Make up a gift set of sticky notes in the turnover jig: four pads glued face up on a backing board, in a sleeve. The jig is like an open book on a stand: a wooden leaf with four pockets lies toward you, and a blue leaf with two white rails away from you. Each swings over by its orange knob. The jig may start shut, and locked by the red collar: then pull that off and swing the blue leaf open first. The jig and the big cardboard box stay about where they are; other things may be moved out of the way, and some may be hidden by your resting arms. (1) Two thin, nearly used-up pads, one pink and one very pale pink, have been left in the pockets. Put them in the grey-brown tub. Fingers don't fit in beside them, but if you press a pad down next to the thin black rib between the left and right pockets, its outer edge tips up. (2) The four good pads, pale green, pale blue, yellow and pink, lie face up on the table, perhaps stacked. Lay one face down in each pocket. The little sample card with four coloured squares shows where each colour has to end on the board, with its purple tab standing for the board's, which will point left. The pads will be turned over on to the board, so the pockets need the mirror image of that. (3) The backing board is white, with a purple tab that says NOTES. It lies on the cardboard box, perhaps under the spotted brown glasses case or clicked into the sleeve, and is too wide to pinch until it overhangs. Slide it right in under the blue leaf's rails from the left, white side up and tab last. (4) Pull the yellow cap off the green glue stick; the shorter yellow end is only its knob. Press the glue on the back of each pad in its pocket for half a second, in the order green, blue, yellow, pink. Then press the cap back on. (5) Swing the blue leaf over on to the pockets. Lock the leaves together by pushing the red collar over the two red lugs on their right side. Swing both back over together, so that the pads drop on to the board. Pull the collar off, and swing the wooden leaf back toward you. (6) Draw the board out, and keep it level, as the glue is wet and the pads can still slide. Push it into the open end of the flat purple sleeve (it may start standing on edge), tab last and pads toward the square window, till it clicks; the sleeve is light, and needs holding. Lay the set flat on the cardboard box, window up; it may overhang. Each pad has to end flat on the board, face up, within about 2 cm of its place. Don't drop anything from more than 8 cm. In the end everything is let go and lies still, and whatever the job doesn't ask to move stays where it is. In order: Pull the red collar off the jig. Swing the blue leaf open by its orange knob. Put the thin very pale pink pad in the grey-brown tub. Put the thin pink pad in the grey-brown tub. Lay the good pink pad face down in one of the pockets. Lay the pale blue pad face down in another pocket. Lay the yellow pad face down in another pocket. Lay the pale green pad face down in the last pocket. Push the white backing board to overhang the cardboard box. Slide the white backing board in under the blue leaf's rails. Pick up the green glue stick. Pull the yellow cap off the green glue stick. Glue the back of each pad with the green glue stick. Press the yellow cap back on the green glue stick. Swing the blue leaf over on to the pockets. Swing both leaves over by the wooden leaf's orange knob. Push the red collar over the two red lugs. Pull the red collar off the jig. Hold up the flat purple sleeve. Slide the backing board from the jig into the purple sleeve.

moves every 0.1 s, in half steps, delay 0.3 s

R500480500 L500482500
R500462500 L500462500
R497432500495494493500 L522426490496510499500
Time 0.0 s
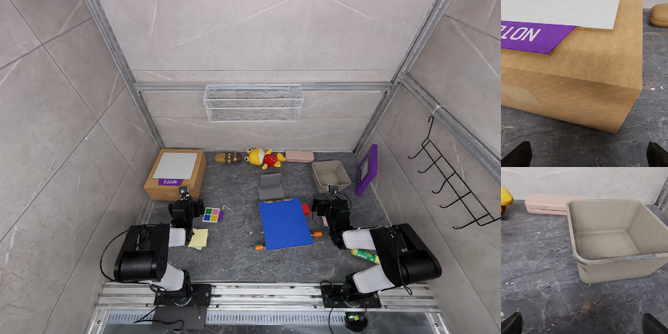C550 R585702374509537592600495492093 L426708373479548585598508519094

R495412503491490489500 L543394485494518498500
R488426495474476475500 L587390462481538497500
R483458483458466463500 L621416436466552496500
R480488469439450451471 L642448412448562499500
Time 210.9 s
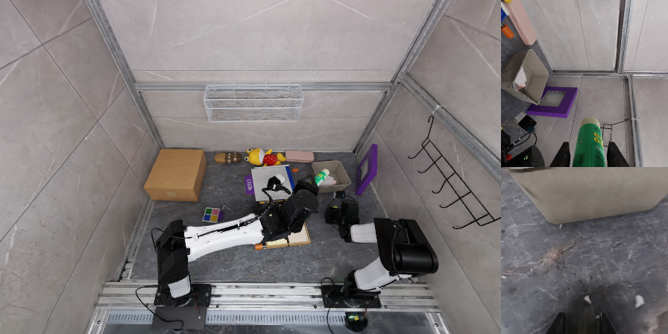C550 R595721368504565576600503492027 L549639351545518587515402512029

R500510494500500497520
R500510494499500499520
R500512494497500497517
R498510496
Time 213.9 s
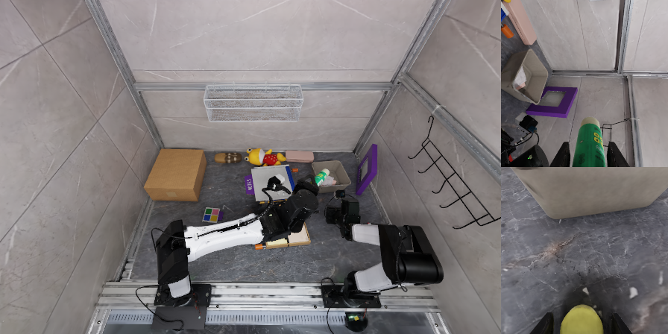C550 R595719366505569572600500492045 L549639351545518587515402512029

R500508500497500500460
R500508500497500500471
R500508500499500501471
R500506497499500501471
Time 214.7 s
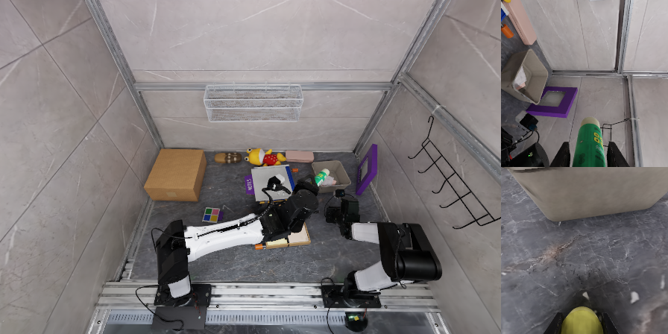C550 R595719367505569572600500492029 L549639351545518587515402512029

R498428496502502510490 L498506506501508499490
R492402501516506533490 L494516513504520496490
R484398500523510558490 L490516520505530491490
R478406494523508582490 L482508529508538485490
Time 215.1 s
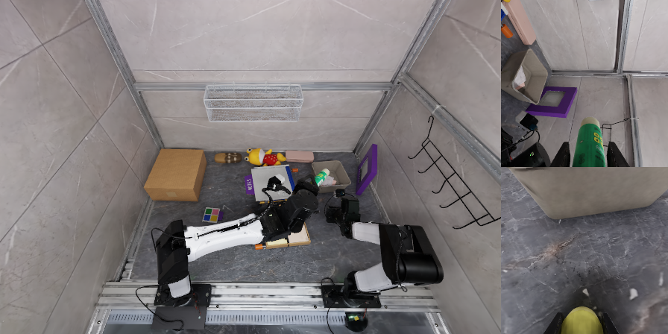C550 R595717366505571571600500493029 L550640351546518587515402512029

R466404496526504598490 L482486529510546477490
R456394498526496606490 L486470522512554471490
R449382500528490610490 L491466516514558469490
R448366502525480613490 L499470510515560471490
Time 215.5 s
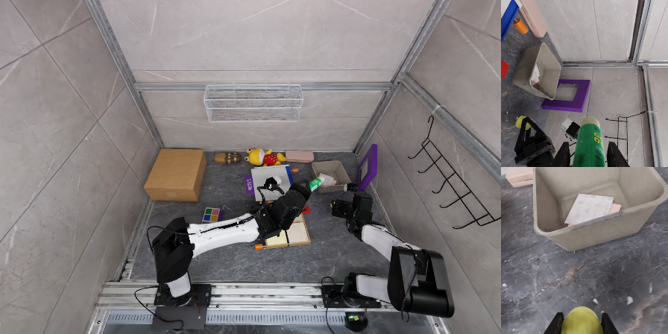C550 R596702367494561579596526488029 L548652356555521581519403512029

R445354502524472612490 L503472505515560474490
R445338502518460609490 L518470497516552476490
R445328499512450604490 L531478495513544482490
R447328493499440595490 L546486490509530487490
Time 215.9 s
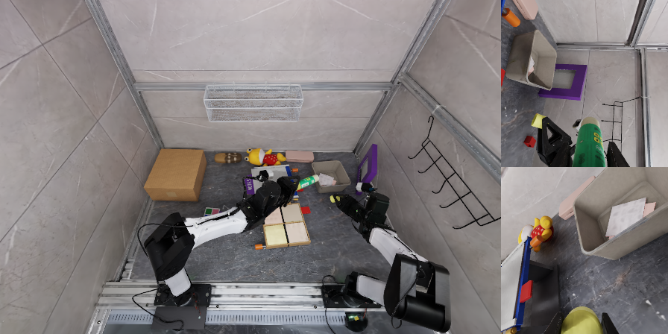C550 R592689367467542585569572491029 L544656363573515567512401508029

R447332485491432586490 L552482493506520490490
R453364480488438562490 L546464496506512490490
R463398475487448542490 L537450501508506488490
R476436476490466523490 L524452497509504490490
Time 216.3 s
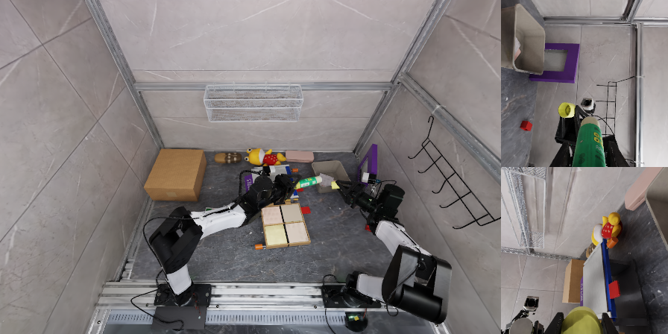C550 R587670370441517579530595502029 L546658365584509554508400505029

R486460480495480512490 L514462496507504493490
R492478485499488504490 L508472499505502494490
R496484489501494501490 L507472501504502493490
R498484493504496501490 L507472501504502493490
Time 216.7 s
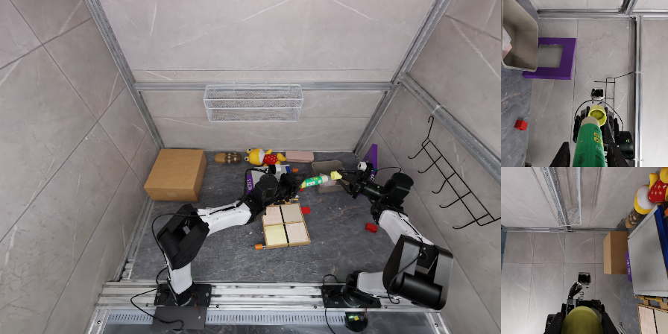C550 R582654369421501562502600500029 L551657365586507551506400503029

R500484494506498500490 L506472500504502493490
R501488496507498498490 L504474498505502494490
R501494496 L503480497504502496490
R501496499 L501488499
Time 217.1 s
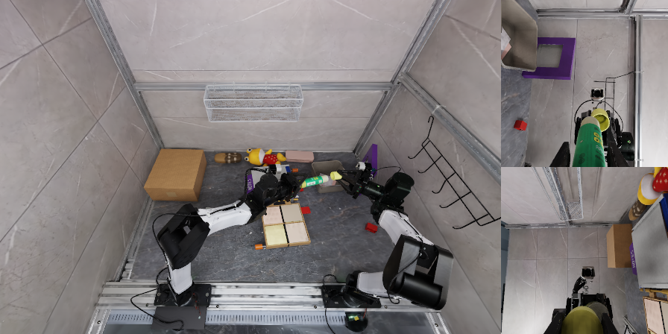C550 R581652368419500558499600498029 L552656365586507551506400503029

L501494499
hold
hold
hold
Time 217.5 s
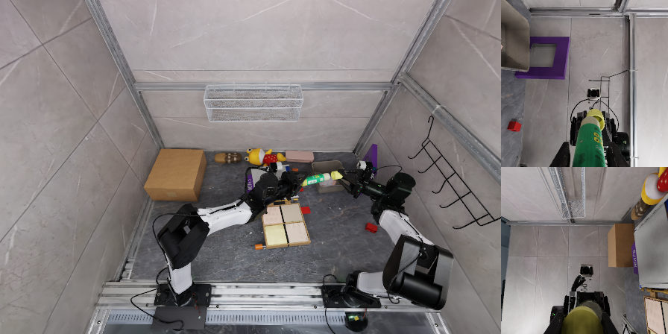C550 R581651367418499558499600500029 L553653365586504550504400501029

hold
L501498499
L504496498
L508494499499504501490
L513492498499506501490
L511498499497506503490
L510512498495506506490
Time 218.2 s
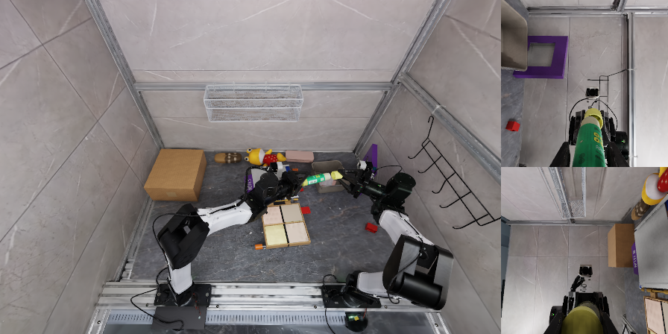C550 R581651367418499557499600500029 L553652365587503550503400501029

L507524501493504507490
L504528501493502507490
L503526503493500507490
L501522501495500506490
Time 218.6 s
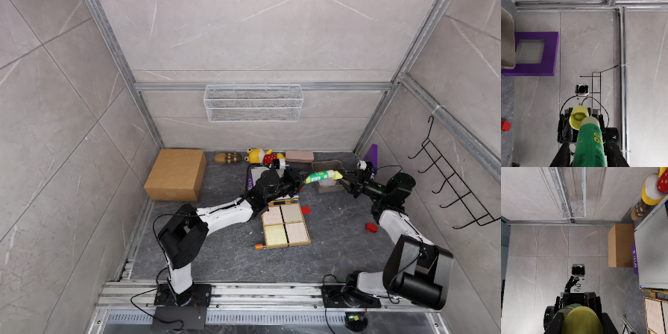C550 R581651368418499558499600500029 L554648365588500547501400499029

L501522501495500506490
L501518501496500504490
L500514503
L499508501
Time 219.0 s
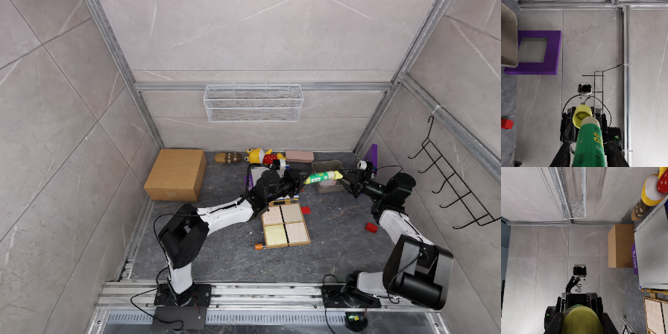C550 R581651368418499558499600500029 L555649365588501547502400500029

hold
hold
hold
L501500501
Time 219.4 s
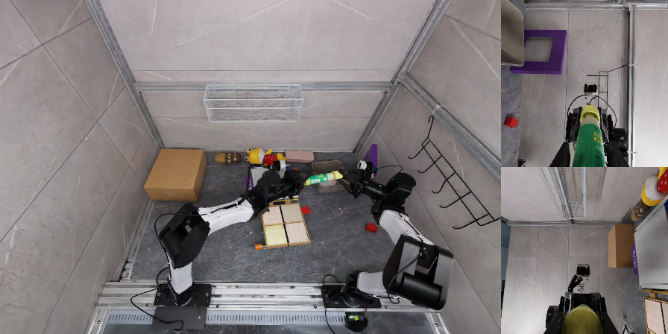C550 R581651368418499558499600500029 L555651365588504547504400501029

L504500501
L509500502
L512498505
L516494506500502500490
L520496504
L523498504
L523498504
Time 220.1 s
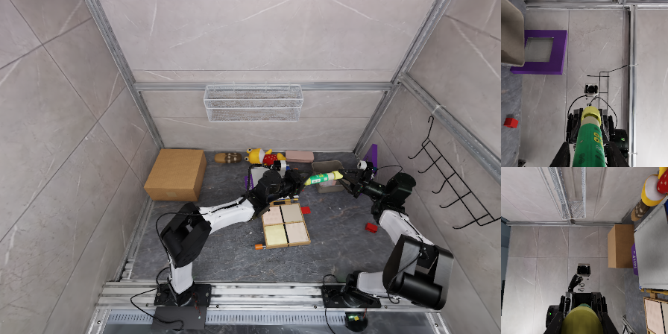C550 R581651368419499558500600500029 L556652365588504547504400501029

L526498504
L526498504
L526498504
L524498506
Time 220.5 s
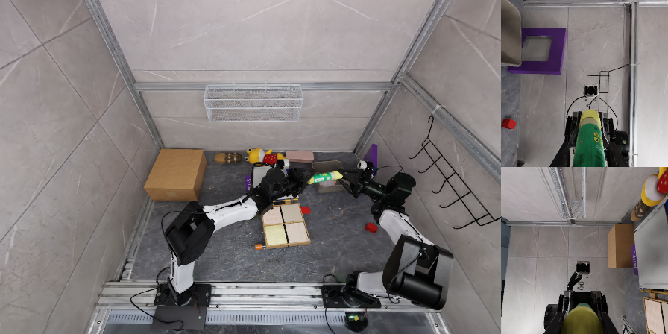C550 R581651368418499558499600500029 L559652366589504545504400501029

L524500506
L524500506
L524500503
R494500498 L521500503
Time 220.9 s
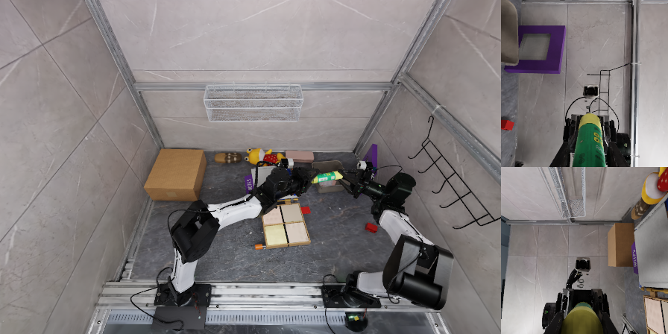C550 R581651367418499558499600500029 L563652367589504544504400501029

R491500498 L517498499
R489500498 L514500496
R487500497 L514500496
R487500497 L514500496
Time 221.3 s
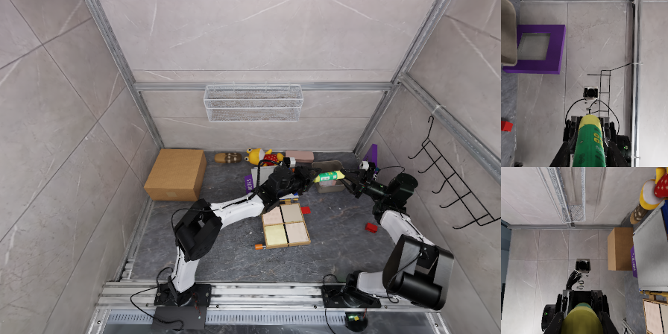C550 R583651368420499560499600500029 L565652368590505544505400502029

R487500497 L512498495
R487500497 L512498495
R487500494500494500490 L511498494
R487500494500494500490 L511498494
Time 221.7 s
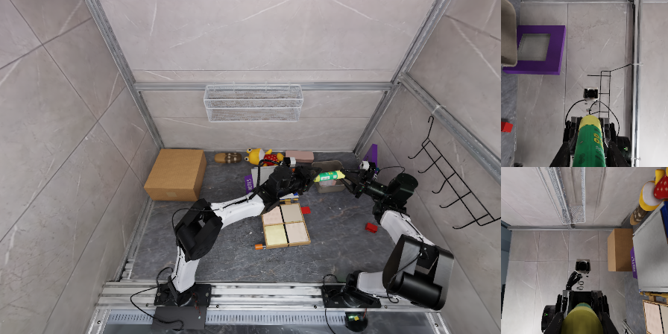C550 R584651368420499560499600500029 L565652368590505544505400502029

R487500494500494500490 L511500494
R486500495500494500490 L511500494
R487500494500494500490 L511500494
R487500494500494500490 L511500494
R487500494500494500490 L511498494
R487500494500492500490 L508500491
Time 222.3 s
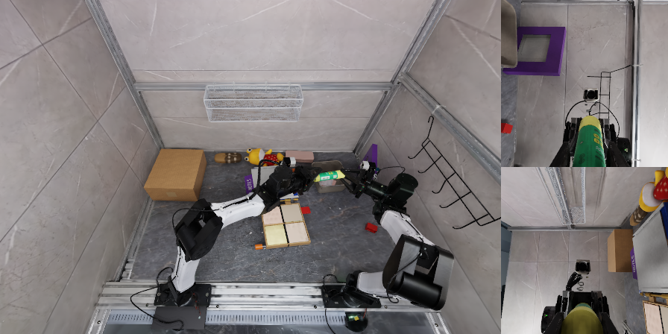C550 R584651368421499561499600500029 L565652369589505545505400502029

R487500494500492500490 L504500490
R485500492500492500490 L496500489
R485500492500492500490 L488500487
R485500492500492500490 L485500487
R485500492500492500490 L485500487
R488500492500494500531 L488500487
R490500494499494501531 L489500488
R493500493499494501526 L489500488
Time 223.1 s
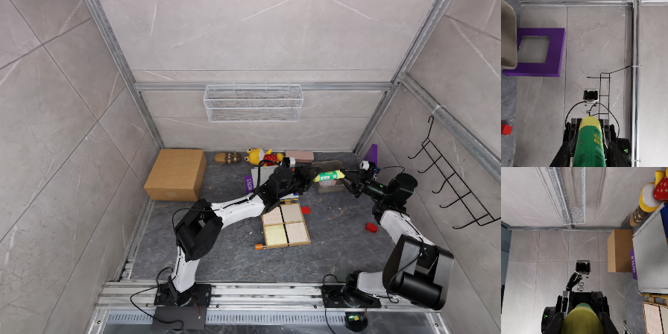C550 R583651368421499561500600500029 L565652369589504546504400501029

R513500501 L486498495
R531500495500510500500 L480496501
R543502490499512499500 L483490501
R557502475499512499500 L486478501
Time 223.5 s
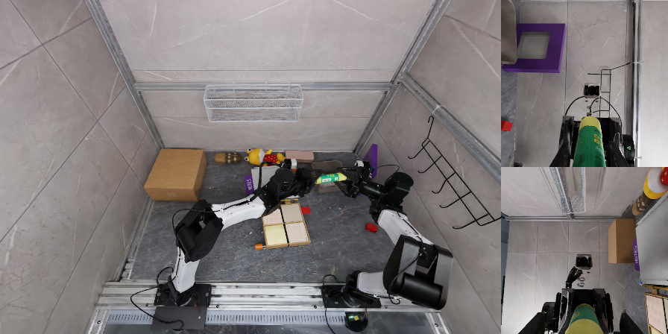C550 R579651367416499555499600500058 L566653366589505544505400502029

R564504464499510499500 L487478502
R549508469497508500500 L479484503
R529512480 L472490499
R509516490 L441502488
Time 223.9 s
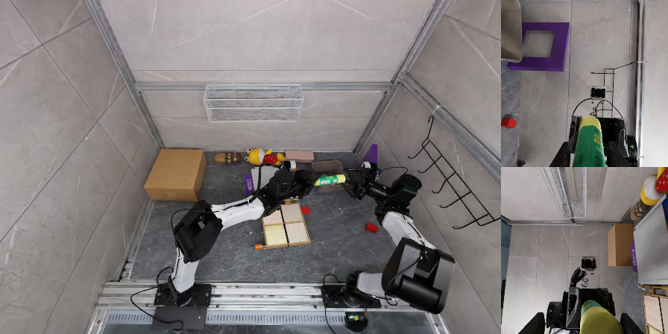C550 R585650365419500559500600501059 L565653366589506544505400502029

R507514495 L418506478
R504514498 L386512463500498500490
R506512500 L368510456501496499490
R501518508505506494477 L359510448500494500490
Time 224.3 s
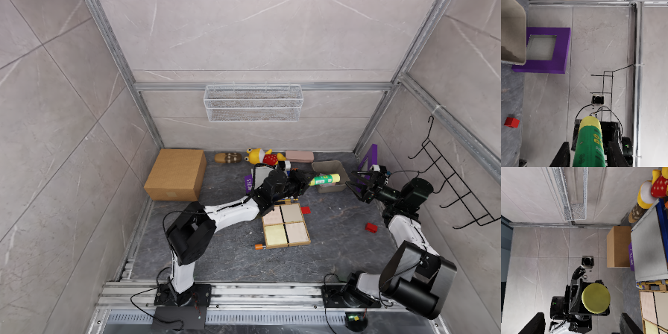C550 R590649361420500560501600501059 L558654365588507546506400504029

R497524516512508487477 L359514448499490501490
R484538536530510466487 L361522449495486506490
R472548556545514449500 L362534450489480512490
R466556571557514430500 L360548453480474520490
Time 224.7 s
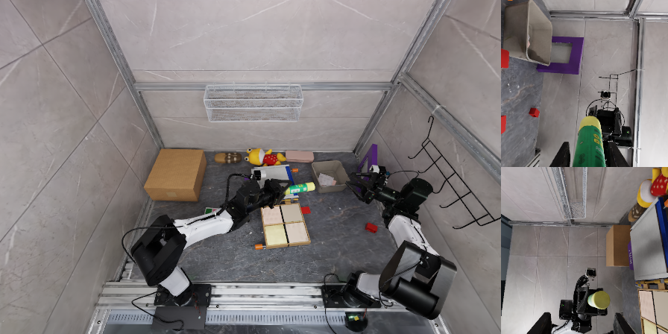C550 R590650361420500559502600502043 L533658358585511551509401507029

R471560584562516418500 L357562456473468524490
R477564586562512408500 L350576458464460529490
R478564585562508403500 L346590460455452532490
R481566582558500399500 L344602458446446537490
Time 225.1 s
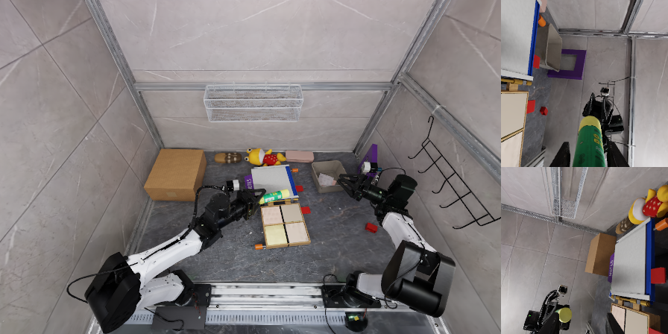C550 R583657367421505561524594523036 L509658348579512560509401509029

R481568579553494398500 L339612456439440539490
R480570573549486396500 L333620453429434541490
R480572568546480397500 L326606450426428539490
R480574562540472397500 L322590444423424536490
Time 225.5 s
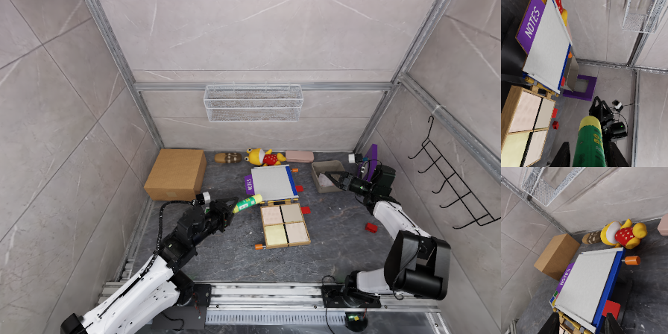C550 R576664378426520565560564549036 L485660341562525574513403522029

R481574561538466397500 L322586436420420533490
R481574555535458400500 L327582427418420529490
R482574551531454402500 L335580424414422525490
R481576545525448405500 L347576423412424518490
